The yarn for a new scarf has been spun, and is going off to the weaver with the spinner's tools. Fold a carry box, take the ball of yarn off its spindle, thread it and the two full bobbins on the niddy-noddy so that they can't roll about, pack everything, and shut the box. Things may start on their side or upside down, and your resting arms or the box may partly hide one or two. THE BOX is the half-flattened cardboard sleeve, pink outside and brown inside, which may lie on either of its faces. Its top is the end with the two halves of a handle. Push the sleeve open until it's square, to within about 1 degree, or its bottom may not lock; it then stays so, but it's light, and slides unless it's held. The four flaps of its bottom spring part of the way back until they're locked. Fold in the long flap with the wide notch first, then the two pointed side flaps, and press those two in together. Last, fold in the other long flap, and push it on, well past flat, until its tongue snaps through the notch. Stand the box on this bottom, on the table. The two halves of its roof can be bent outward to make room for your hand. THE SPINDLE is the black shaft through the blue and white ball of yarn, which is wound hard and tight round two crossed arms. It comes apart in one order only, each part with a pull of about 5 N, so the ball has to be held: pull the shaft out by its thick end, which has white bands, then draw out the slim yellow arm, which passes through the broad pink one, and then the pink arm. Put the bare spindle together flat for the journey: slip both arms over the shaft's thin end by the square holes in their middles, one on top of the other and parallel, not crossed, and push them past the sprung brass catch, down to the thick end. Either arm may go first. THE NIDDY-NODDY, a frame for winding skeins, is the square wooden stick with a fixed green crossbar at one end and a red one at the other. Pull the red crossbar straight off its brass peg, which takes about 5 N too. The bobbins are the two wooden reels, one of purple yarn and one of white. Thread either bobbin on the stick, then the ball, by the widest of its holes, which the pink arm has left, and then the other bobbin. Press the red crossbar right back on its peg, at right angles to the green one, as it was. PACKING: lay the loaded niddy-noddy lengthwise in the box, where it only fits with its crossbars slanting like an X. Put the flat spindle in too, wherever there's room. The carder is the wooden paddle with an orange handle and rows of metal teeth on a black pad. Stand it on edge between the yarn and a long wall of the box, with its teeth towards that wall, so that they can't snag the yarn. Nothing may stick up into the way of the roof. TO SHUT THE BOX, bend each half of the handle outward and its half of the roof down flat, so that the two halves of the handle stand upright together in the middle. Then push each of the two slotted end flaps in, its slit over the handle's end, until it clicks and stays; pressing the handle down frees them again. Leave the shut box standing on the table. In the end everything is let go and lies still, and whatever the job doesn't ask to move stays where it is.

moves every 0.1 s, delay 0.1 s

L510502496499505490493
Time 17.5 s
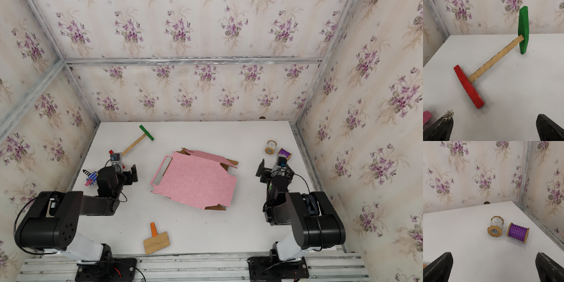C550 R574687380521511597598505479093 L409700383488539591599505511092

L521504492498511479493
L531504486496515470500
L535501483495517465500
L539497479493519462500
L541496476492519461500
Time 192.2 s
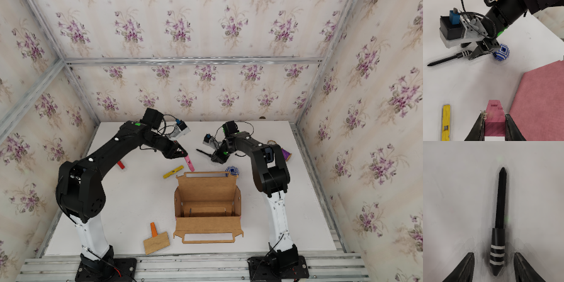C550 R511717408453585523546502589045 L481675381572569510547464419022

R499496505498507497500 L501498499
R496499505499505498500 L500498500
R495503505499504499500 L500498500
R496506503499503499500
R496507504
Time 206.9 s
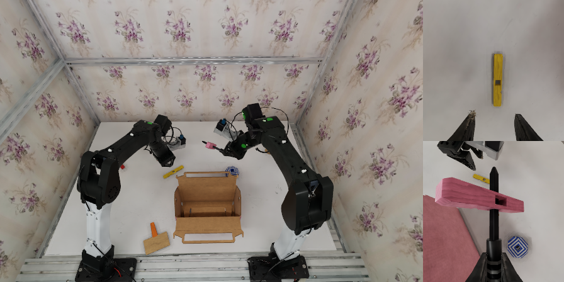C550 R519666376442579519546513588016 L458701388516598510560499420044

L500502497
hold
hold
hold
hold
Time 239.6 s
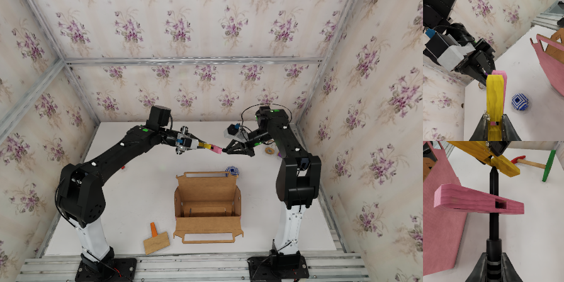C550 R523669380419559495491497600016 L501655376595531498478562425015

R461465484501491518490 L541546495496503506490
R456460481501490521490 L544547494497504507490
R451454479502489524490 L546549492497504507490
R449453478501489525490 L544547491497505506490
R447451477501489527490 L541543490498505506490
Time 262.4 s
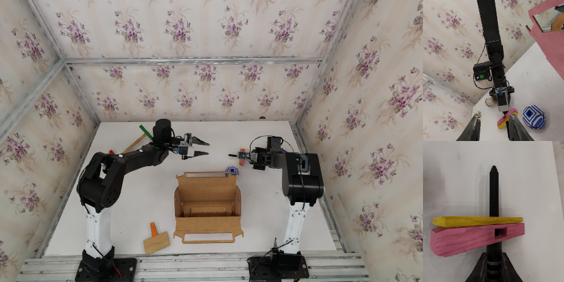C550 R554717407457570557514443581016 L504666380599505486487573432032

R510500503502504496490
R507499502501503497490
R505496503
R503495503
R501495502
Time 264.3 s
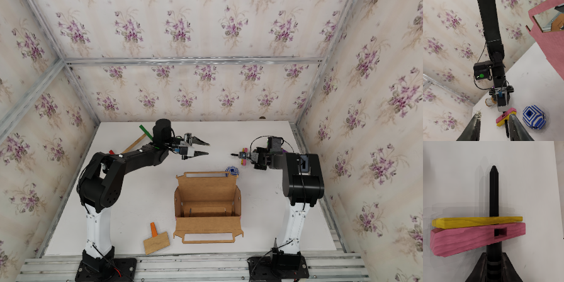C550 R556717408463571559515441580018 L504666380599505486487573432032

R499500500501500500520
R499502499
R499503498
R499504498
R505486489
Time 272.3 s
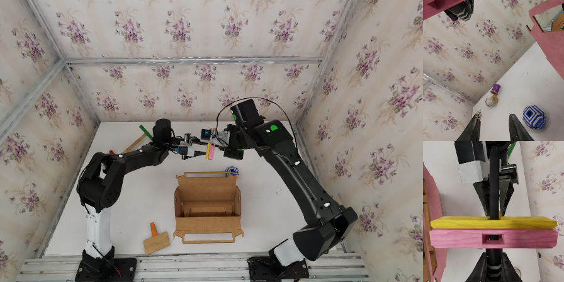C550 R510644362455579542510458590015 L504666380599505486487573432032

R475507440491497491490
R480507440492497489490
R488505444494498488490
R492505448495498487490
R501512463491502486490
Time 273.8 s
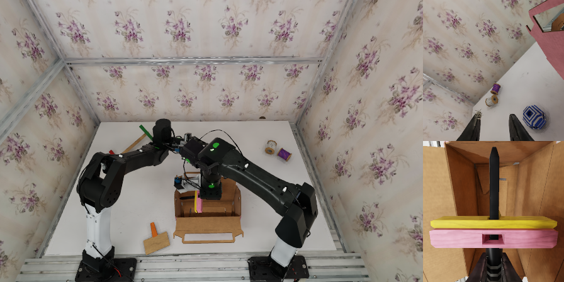C550 R504673334492600499498501600015 L504666380599505486487573432032

R497494501501499504490
R498494501501499503490
R499494501
R500494500
R500495500
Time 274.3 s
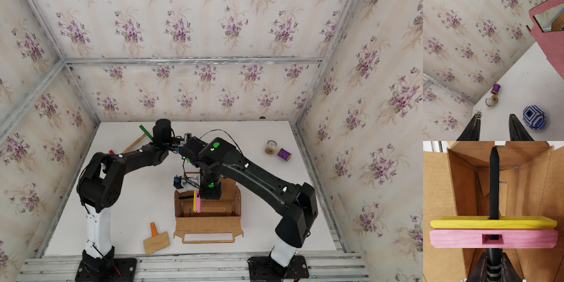C550 R503673334490599498497501600015 L504666380599505486487573432032

R500495500
R500495500
R500495500
R500497500
R500498501
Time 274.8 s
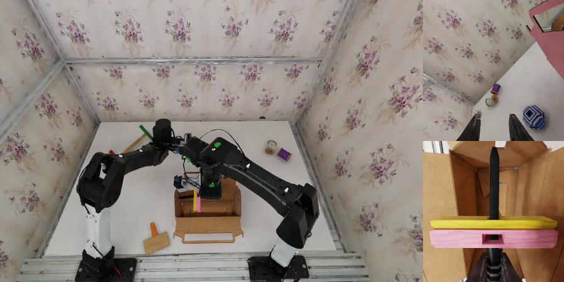C550 R503672334489599499497500600015 L504666380599505486487573432032

hold
hold
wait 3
R498509502500500501490
R495517503500500503490
R495528504500500503490
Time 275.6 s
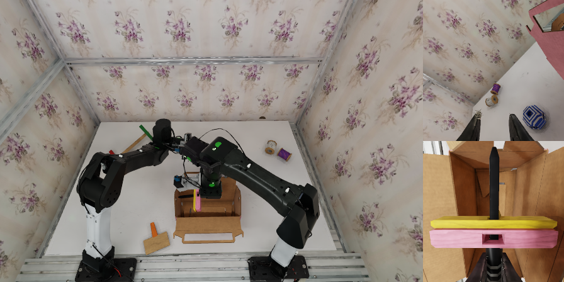C550 R503672334487599500497500600015 L504666380599505486487573432032

R495535503
R495538503
R495540502
R495540502501500503490
R495540502501500503490
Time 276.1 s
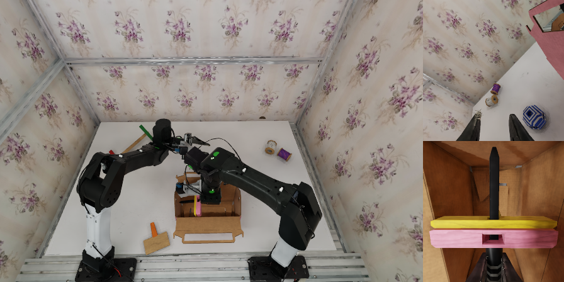C550 R503687334487599499497501600015 L504666380599505486487573432032

R495540502501500503490
R494540503501500503490
R495539503
R495536502
R497536500
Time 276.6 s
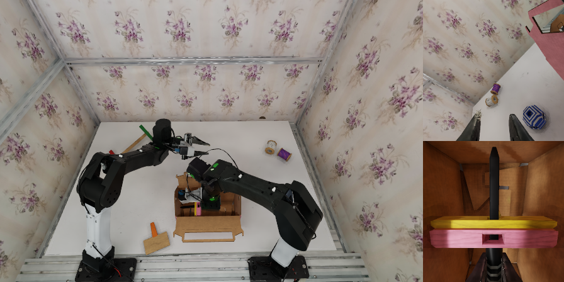C550 R501698337482598503498497600015 L504666380599505486487573432032

R503532494497500497490
R504531493496500496490
R504530493496500496490
R504530493496500496490
R504526493496500496490
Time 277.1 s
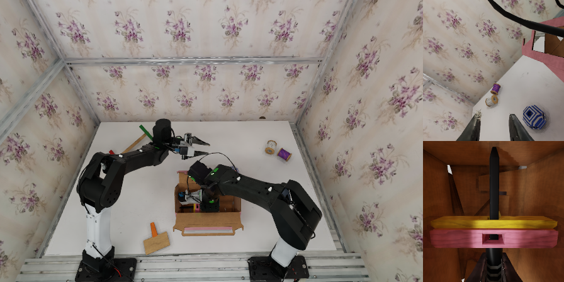C550 R501704336482598503498497600015 L504666380599505486487573432032

R504524493496500496490
R504524493496500496490
R505526492496500496490
R505528492496500496490
R506526491496500496490
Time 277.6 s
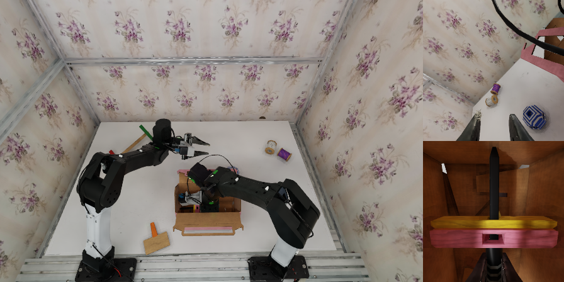C550 R500706337481598504498496600015 L504666380599505486487573432032

R507526490495500495490
R508525489494500494490
R509525488494500494490
R509524487494500494490
R509525487494500494490
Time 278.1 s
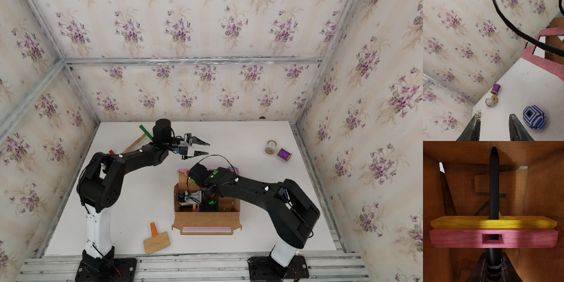C550 R500706338480598506498494600016 L504666380599505486487573432032

R510524488493500494490
R510524488493500494490
R510524487493500494490
R510523486493500494490
R510523487493500494490
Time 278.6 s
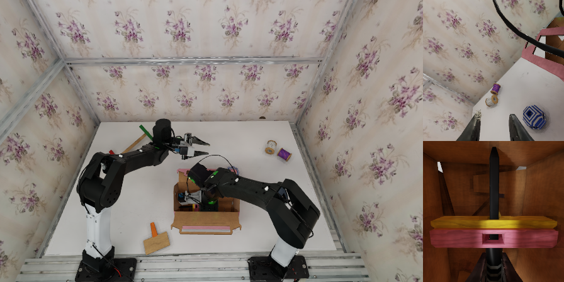C550 R499707339479597507498492600016 L504666380599505486487573432032

R510522487492500494490
R510522487492500494490
R510514487492500494490
R510507487492500494490
R510500488492500494490
R510493488492500494490
R510487488493500494490
R510481489494500495490
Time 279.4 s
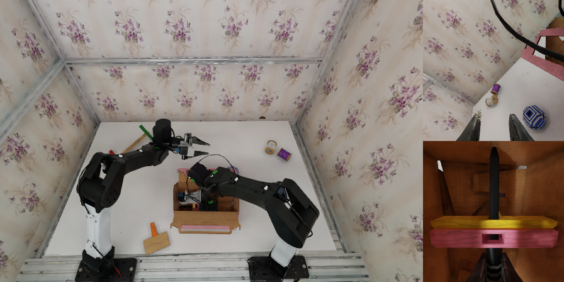C550 R500706338481598504498495600016 L504666380599505486487573432032

R508475492495500496490
R504470496498500498490
R500472500
R497476503
R496480504503500502490
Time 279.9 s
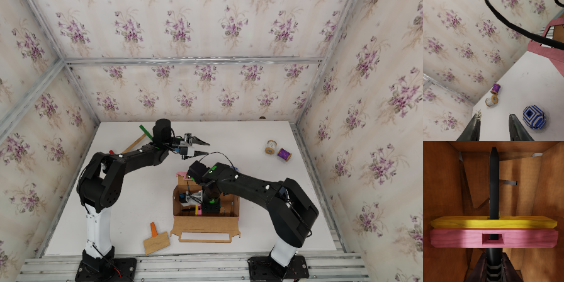C550 R503703334487599497498503600016 L504666380599505486487573432032

R494481505504500503490
R493481507504500504490
R493481507504500504490
R494483507504500504490
R496487504503500503490
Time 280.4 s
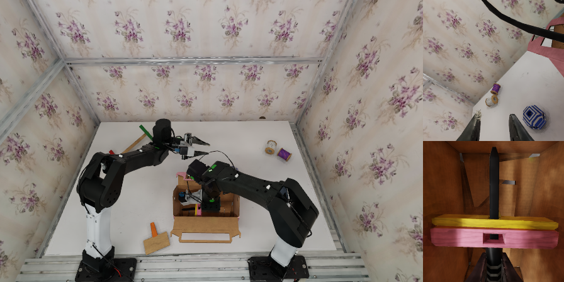C550 R502700335486599498498502600016 L504666380599505486487573432032

R499492502502500502490
R500494501
R499495501
R499497501
hold
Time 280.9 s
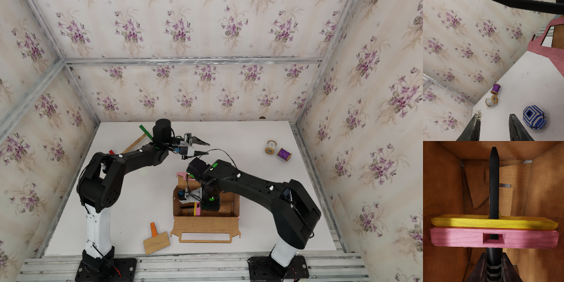C550 R502698335485599499498500600016 L504666380599505486487573432032

hold
hold
L483486492502497500493
L466471483505495500493
L457465477507493500495
L458463477509493500500
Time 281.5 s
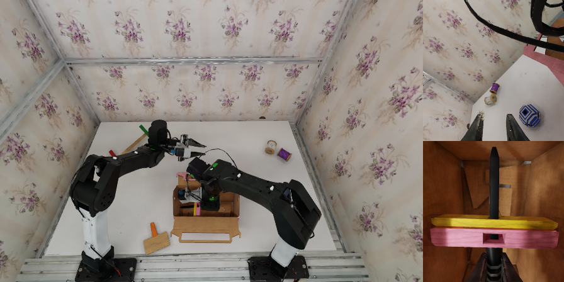C550 R502698335485599499498500600016 L497660376599505491490574434026

L464475477507494501500
L478494484502496502500
L478502483500496503500
L475502480501495503500
L470498475502494502500
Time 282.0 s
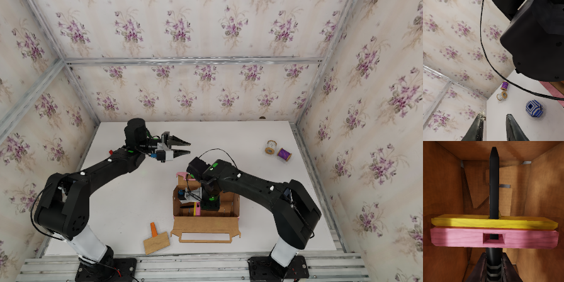C550 R502698335485599499498500600016 L486651367600506498494579440026

L468497472505492502500
L470503471507492503500
L476510477505493503500
L478522482505491504500
L479532485506489505500
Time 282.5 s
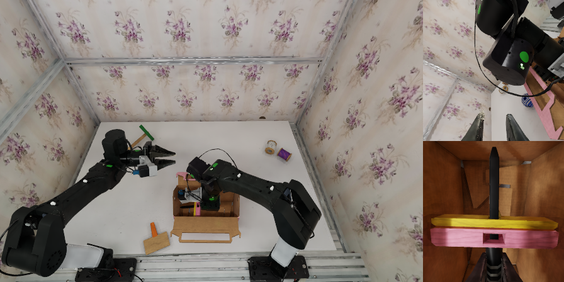C550 R502698335485599499498500600016 L474649355599507508498585448026

L480536486506488505500
L484532490507489505500
L488527495508490504500
L490523499508492504500
L491519501507493503500
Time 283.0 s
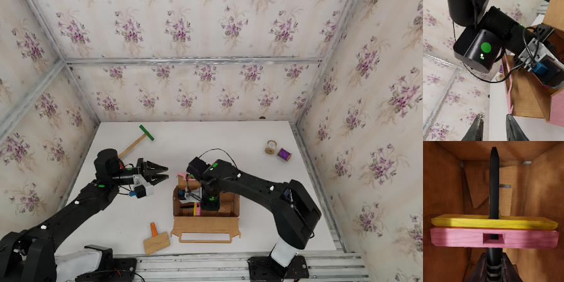C550 R502698335485599499498500600016 L468662348597511520500588452026

L492514502507494502500
L493512501506495502500
L494510501505495502500
L495509502505495502500
L495509501505496502500
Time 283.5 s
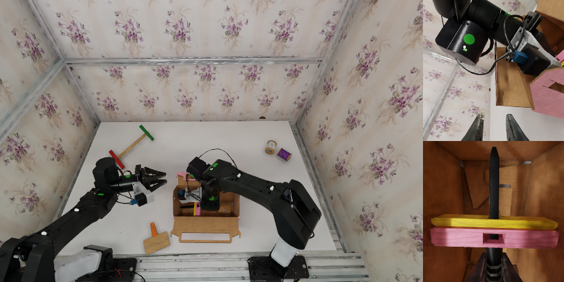C550 R502698335485599499498500600016 L466666347596512525500590457026

L495510501504496502500
L495508502503497501500
L496505503503497501500
L497503503502498501500
L498502503
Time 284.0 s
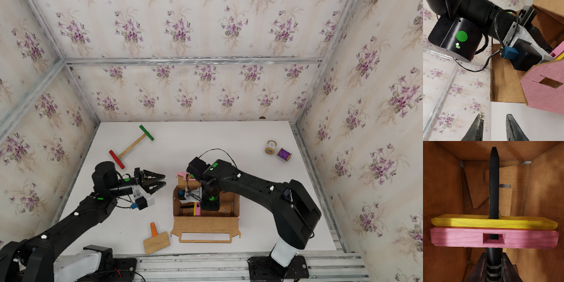C550 R502698335485599499498500600016 L466668347595512528500591459026

L498503503
L498503503
L498503502
L499503502
L500503501
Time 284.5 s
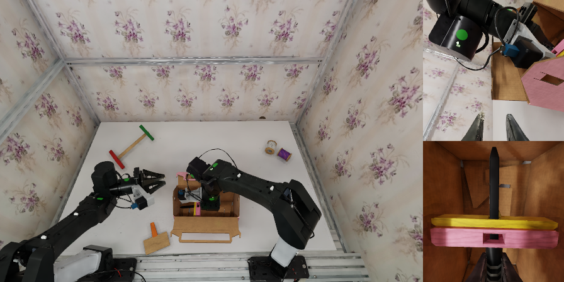C550 R502698335485599499498500600016 L465668348595512529500592461026

L500503501
L500502500
hold
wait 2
L512499503
L521498505
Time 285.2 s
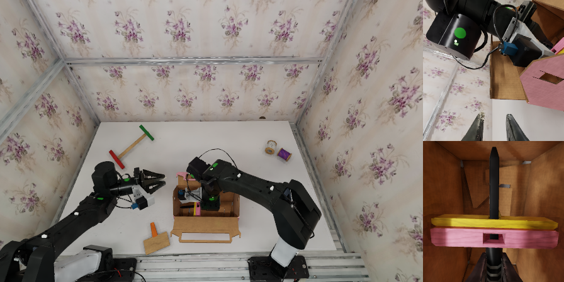C550 R502698335485599499498500600016 L465669348595513530500592461026

L526497506499499499500
L524493508
L520490510501497498500
L517489510502497498500
L512487509502498498500
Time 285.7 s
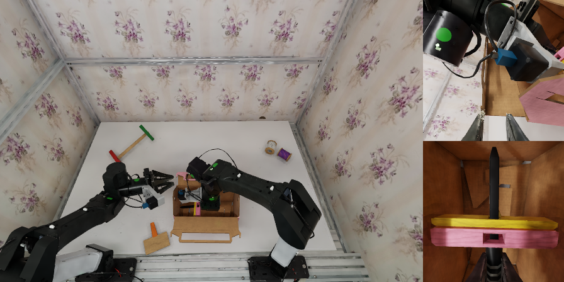C550 R502698335485599499498500600016 L473672349594515529498591458026

L510485508503499498500
L511486508503499498500
L513487506
L514488506
L513488506
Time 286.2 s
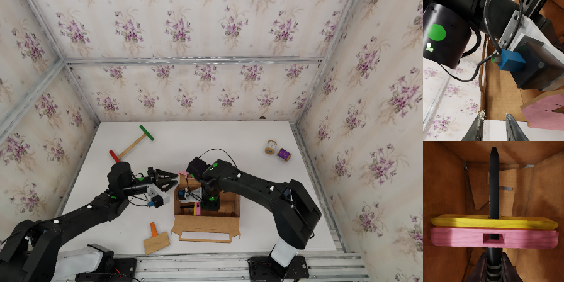C550 R502698335485599499498500600016 L476672350594515531499591459026

L511487506
L508487505502500497500
L506486504502501497500
L505486503502501497500
L505486502
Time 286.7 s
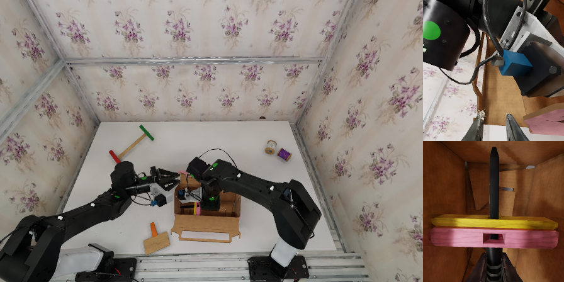C550 R502698335485599499498500600016 L478672351594515531499591459026

L505486502
L505488501
L503492500
L502497500
hold
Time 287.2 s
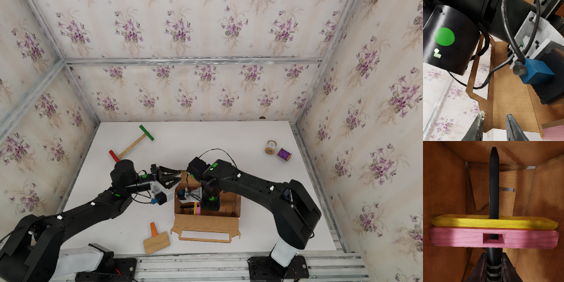C550 R502698335485599499498500600016 L479669352594512531501592460026

hold
hold
hold
L500501500500500501474
L500501500500500501474
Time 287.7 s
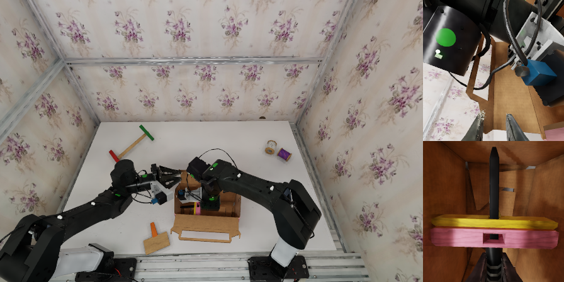C550 R502698335485599499498500600016 L479669352594512531501592460010

L500501499500500501489
L499502499
L499502499
L499502499
L499500500491500501500
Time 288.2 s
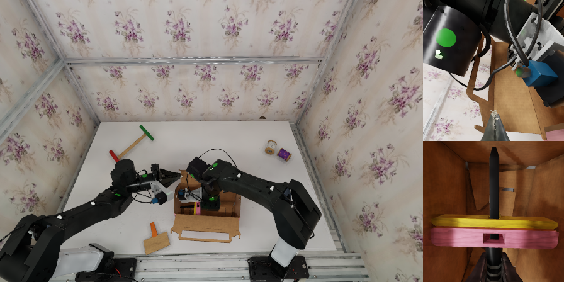C550 R502698335485599499498500600016 L479669352594513531500592460000

L499497501483500500500
L499495501477500500500
L499495500472501499500
L498498498469501499500
L497501498467501500500
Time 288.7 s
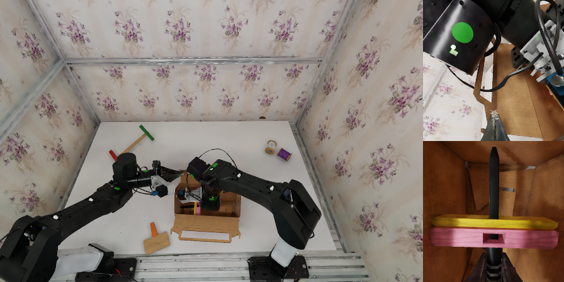C550 R502698335485599499498500600016 L480666353594519527500581442000

L496503499465501500500
L497505499464501500500
L497507499464501500500
L497507499464501500500
L497506499464501500500
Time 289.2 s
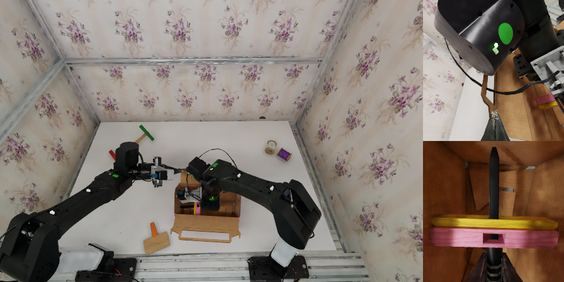C550 R502698335485599500498500600016 L480664355594528518499556417000

L497505499464501500500
L496505498464501500500
L496505498465501499500
L496505498465501499500
L497505498465501499500
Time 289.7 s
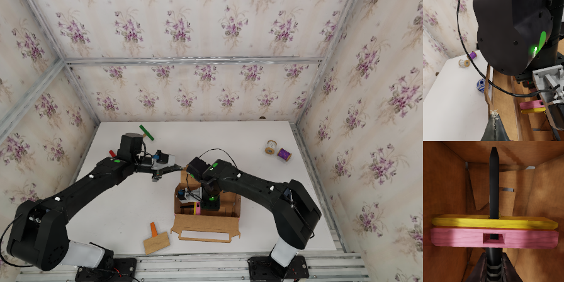C550 R502698335485599500498500600016 L480664357594533506499522403000

L497504498465501499500
L497503498465501499500
L496503497465500499500
L496503497464500498500
L496503497464500498500
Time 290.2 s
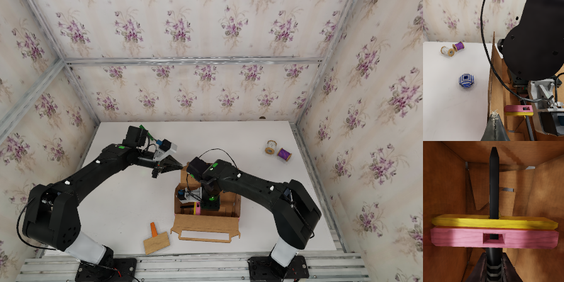C550 R502698335485599500498500600016 L480665358594534494499486401000

L497503498464501498500
L497501497473501498500
L496501495481500498500
L496499493488500498500
L496498495491500497500
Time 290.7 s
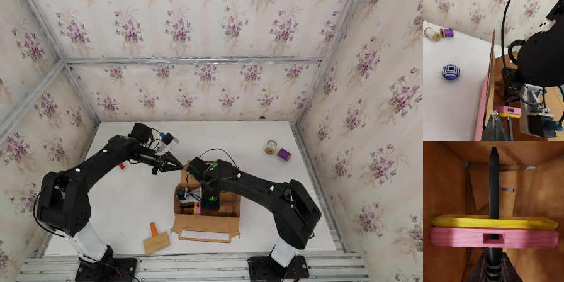C550 R502698335485599500498500600016 L480666358593533485499462408000

L497498497493500497500
L497497498494500497500
L498498500496500497500
L499499500497500498500
hold
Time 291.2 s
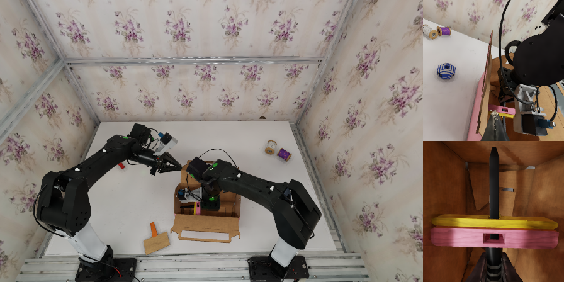C550 R502698335485599500498500600016 L479665358594530484498457410000

hold
hold
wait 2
R500509501
R500518501
R501527500
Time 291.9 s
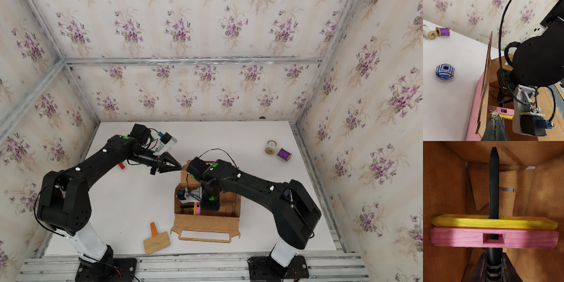C550 R502699336484599500498500600016 L480665358594529483498456410000

R501530500
R499525501
R499523501
R499523501
R501522500
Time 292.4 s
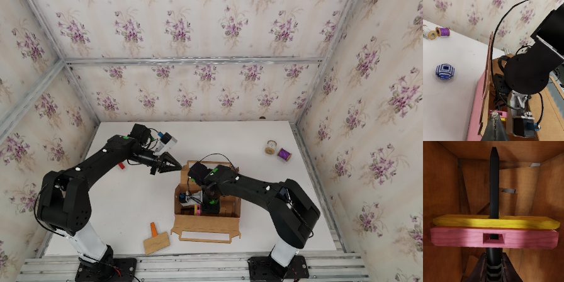C550 R502705336483599501498499600016 L480665358594529483498456410000

R501521499
R501520499
R502519499
R502520499
R502520498
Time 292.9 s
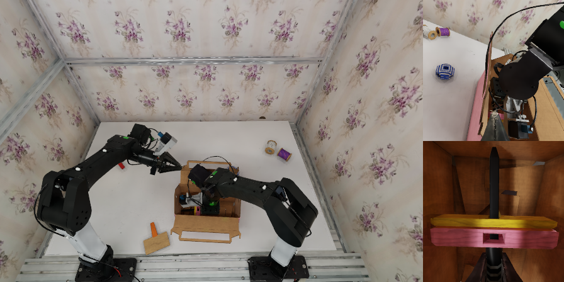C550 R502709336483599501498499600016 L479665358594529483498456410000

R503519498498500498490
R503517498498500498490
R503514498498500498490
R502512498498500497490
R503512497498500497490
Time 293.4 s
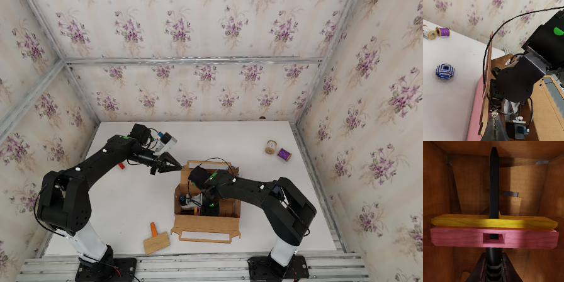C550 R501711336482598502498498600016 L479665358594529483498456410000

R504512497498500497490
R504509498
R503505498
R501502499
hold
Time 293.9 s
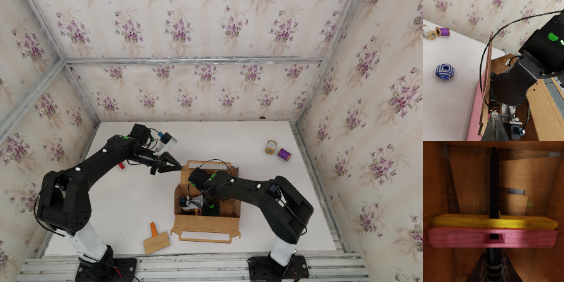C550 R502714336484599500498500600016 L479665358594529483498456410000

hold
R501501500500500499516
R501501500500500499516
R501501500500500499514
hold
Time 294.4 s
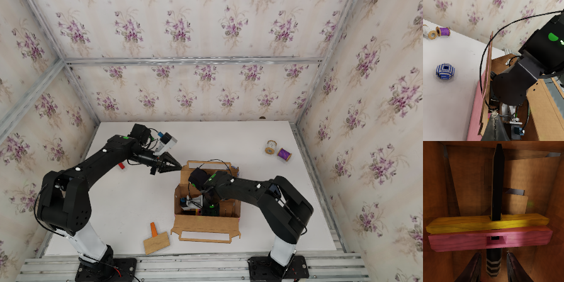C550 R502714336485599500498500600030 L479665358594529484498456410000

hold
hold
R500485501 L485496502
R500470501 L470491505
R499456501 L460493507502500501540
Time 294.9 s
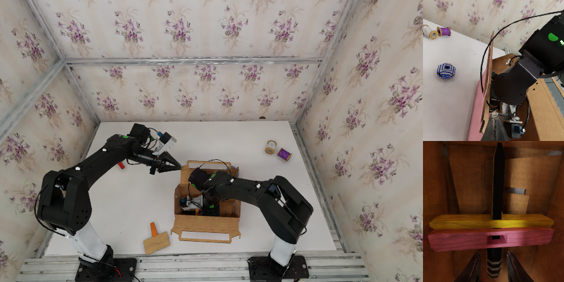C550 R503713335486599499498501600030 L476664360594530485500457410000

R498446501 L460498502503502502540
R501438498 L467520499506503509531
R504434496 L473539503510503515506
R505432494 L474554513515500521500
R507433492 L474563522518498525500
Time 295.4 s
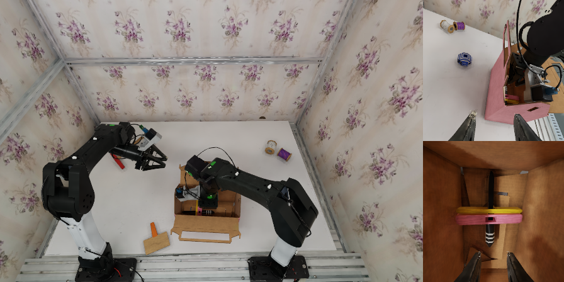C550 R500693338484599501498499600030 L462671366591541490506465406043

R509448491 L471566532521494527500
R510463490 L468563540523491528500
R511479490 L464556546524487527500
R508485492 L461548551525485527500
R504487495 L457538554526482526500
